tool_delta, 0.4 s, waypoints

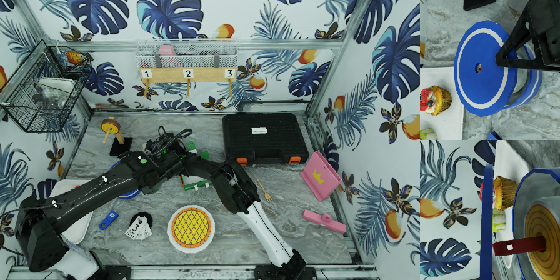R -292 791 484, -95 22 -21, 22 98 5, 5. L -251 693 403, -50 70 52, 82 57 3, 82. Camera 898, 0 78 63, 100 0 0

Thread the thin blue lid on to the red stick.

R500506502500500500495 L500500500500500500501
